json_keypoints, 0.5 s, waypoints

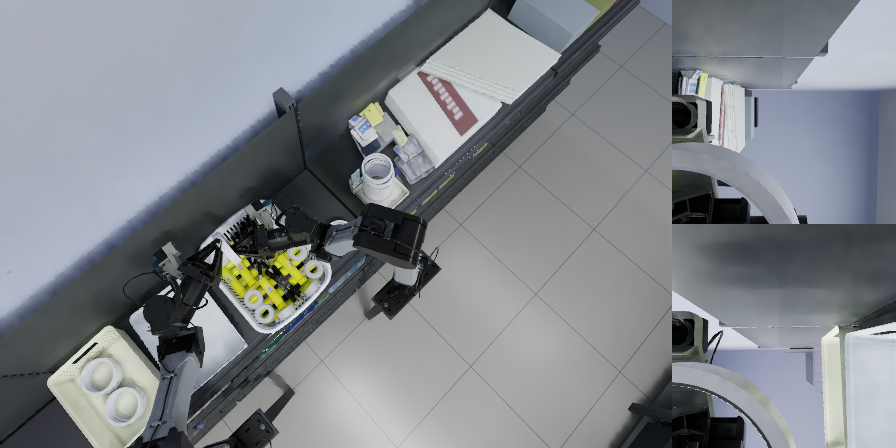R 352 -20 180, 51 86 -2, -2 -1 -100, 9. L 359 0 259, 39 -92 -1, 2 0 100, 10. Camera 23 -47 1083, 22 -21 -95, -68 -73 0
{"right": {"points": [291.8, -123.3, 182.9, 352.7, -19.6, 194.9, 352.2, -20.0, 165.8]}, "left": {"points": [311.6, 110.1, 260.0, 359.1, -0.2, 273.8, 358.4, -0.2, 243.4]}}

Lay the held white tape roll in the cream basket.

{"right": {"points": [291.5, -134.2, 181.8, 352.2, -30.2, 204.8, 350.6, -30.3, 154.8]}, "left": {"points": [310.8, 118.4, 259.5, 357.9, 7.9, 268.3, 357.6, 8.0, 248.3]}}
